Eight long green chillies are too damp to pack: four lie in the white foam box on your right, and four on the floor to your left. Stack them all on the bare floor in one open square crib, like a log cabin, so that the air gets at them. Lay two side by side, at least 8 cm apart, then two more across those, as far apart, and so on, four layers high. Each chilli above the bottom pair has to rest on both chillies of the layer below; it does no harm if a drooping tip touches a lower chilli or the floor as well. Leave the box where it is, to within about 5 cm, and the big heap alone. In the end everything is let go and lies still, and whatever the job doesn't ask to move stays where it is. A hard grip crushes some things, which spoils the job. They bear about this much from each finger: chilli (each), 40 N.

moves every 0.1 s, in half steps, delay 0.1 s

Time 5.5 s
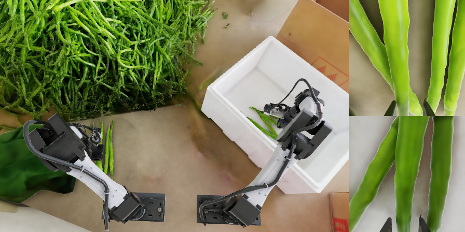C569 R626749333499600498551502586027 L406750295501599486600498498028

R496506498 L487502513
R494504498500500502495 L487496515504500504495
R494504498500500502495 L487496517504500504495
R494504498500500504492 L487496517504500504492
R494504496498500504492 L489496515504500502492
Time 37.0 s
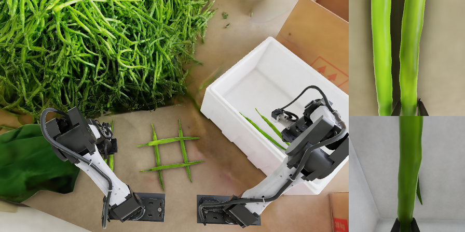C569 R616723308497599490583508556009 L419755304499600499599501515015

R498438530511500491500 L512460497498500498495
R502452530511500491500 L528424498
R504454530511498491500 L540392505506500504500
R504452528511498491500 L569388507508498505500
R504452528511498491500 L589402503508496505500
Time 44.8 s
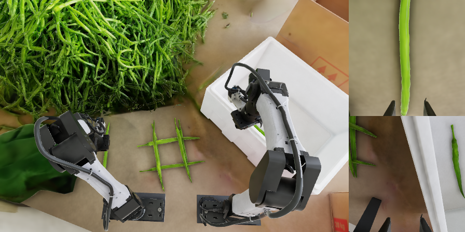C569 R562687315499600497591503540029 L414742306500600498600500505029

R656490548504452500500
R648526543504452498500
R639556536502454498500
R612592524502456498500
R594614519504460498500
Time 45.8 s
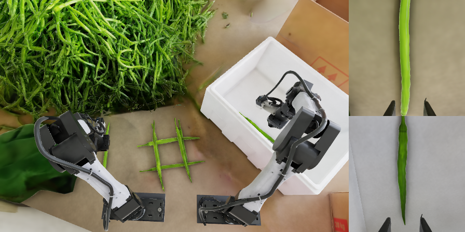C569 R604724326501600500570500572029 L414742306500600498600500505029

R498578480496490502500
R501542486498494502500
R503518490
R505504492
R506502494
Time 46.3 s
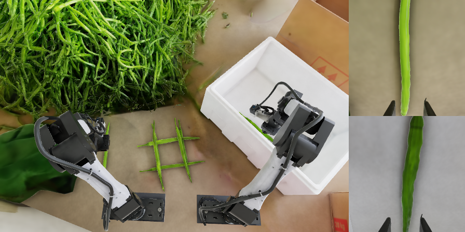C569 R603737324499600498567502575029 L414742306500600498600500505029

R506500494
R505500492
R504500494
R502500496
hold
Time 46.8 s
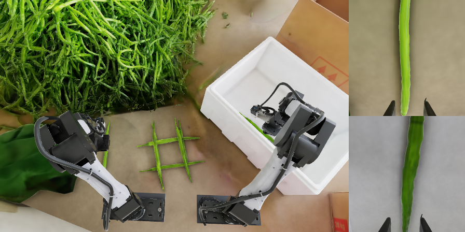C569 R604737323499600498566502575029 L414742306500600498600500505029

hold
hold
R498522502500506500500 L496514498
R498544506500510500500 L492528497
R496564504498512502500 L490546495502498500500
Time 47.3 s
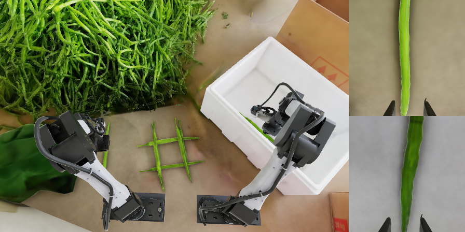C569 R604738323500600499566501575029 L414743305501600497600500506029

R494570500498510502500 L488554497
R498552506500508500500 L494550498
R501534510502506500500 L498544500
R501516512 L498530506
R501508510 L497522508
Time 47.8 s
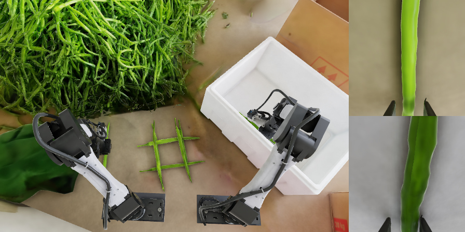C569 R603749322499600497568503573030 L413754304501600497600499507029

R501502512502504500495 L496512506
R501504512502504500495 L496504506
R501504512502504500492 L498500506
R501502512502502500492 L498500506
R501502508502502500492 L498500506
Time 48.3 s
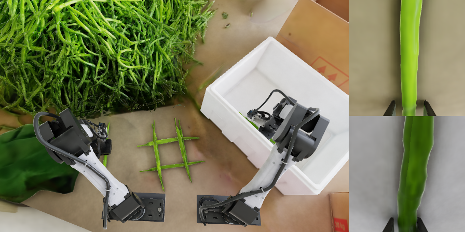C569 R604750323499600497569503572021 L413756304501600497600499507029

R498502506 L498500506
R496502504 L498500504
R496502504
R498502502
hold
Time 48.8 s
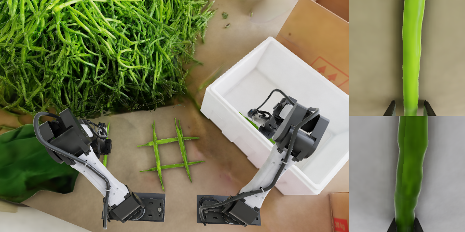C569 R604750323499600497570503572015 L412756304500600498600500507029

R500502502500500500495 L500500500500500500495
R500502502500500500495 L502500500500500500495
R500502500500500500495 L500500502500500500492
R500502502500500500495 L500500500500500500492
L502500500500500500492
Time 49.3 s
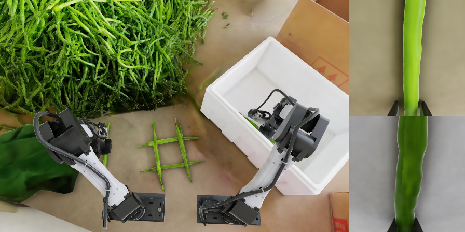C569 R604750323499600497570502571014 L412756304500600498600500507020

R500502500500500500506 L502500500500500500494
hold
hold
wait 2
L500500500500500500495
L500500500500500500495
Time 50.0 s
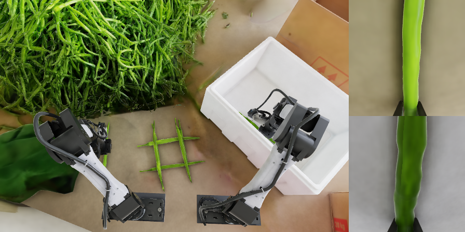C569 R604750323499600498570502571014 L412756304500600498600500507011

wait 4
R502480502
R504458506
R509416513 L502484500
R514376521504496498500 L504468500
R521340533510492493500 L518440503
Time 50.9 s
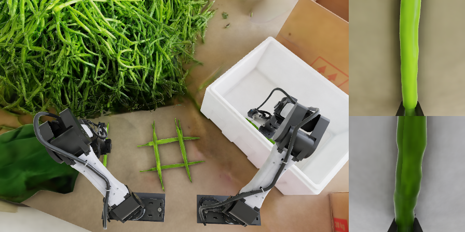C569 R602748321495600493570509571014 L412756304500600498600500507009

R528308546515490489500 L531412508
R526318548519488487500 L558398518504518504500
R517346541517488487500 L582400524504532504500
R508396523513488491500 L596420519502546502500
R503428516509490491500 L595438515502552502500
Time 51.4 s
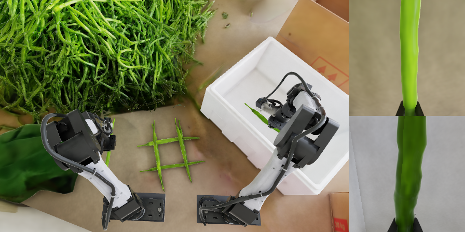C569 R605725325496600494568507573014 L423741306500600498600500495009

R503442514509492491500 L577458508502548502500
R503442512507494491500 L564468503502542500500
R503442512507494491500 L536476499500526500500
R503442512507494491500 L518482495500514500500
R507446514509494491500 L506484496502506502500
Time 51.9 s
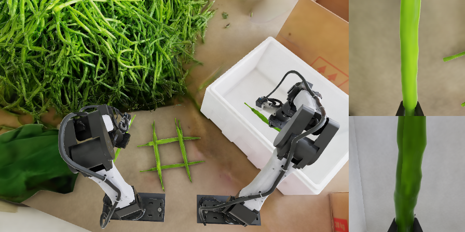C569 R604723326496600494567507574014 L436735309500600498595500468009

R509456511508496493500 L504486496
R506474504504498496500 L504484496
R504494500 L504484498
L502488500
L504494498
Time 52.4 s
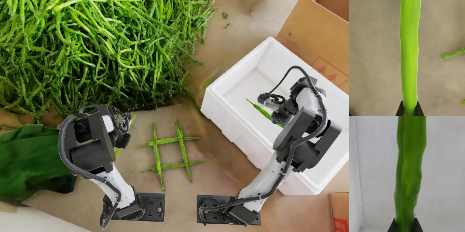C569 R605717328499600498565502576014 L437734309499600499594501467009

L504500496
hold
hold
hold
R498490500 L520496502500514500500
R496478500500498500500 L540490505500530500500
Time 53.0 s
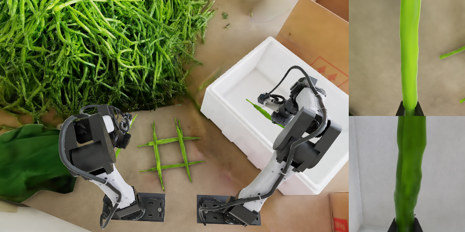C569 R605717327499600498565502576014 L437733308499600499594500466009

R494466502 L579488512500556500500
R497454508504496498500 L602486518500576500500
R491438511506492498500 L626494521500592500500
R487428511506490498500 L636502522500600500500
R481422509504488498500 L638516524500596500500
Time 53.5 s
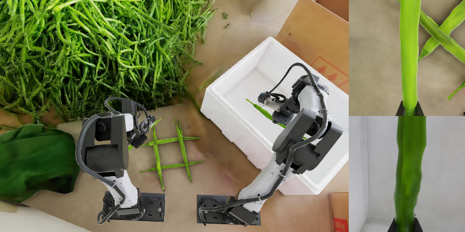C569 R603710326498600496564505577014 L458731310498600499569500428009

R477422510506488498500 L634526528500588498500
R468420504506486498500 L613546530500568500500
R460420499504486498500 L596558523498552500500
R450422498504484498500 L568564521500528500500
R446426496506484498500 L548566520500512498500
